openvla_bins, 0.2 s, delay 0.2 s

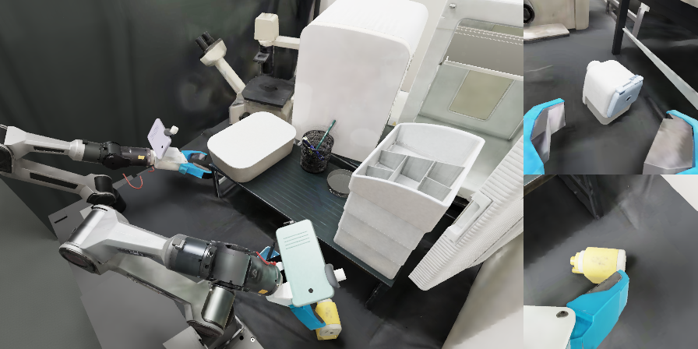R 114 273 670, 60 45 66, 17 73 -66, 122. L -190 -34 1047, 83 4 56, 46 52 -72, 86. Camera 789, 0 -69 -72

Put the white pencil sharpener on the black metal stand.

128 128 128 128 128 128 255 133 127 128 140 119 118 177
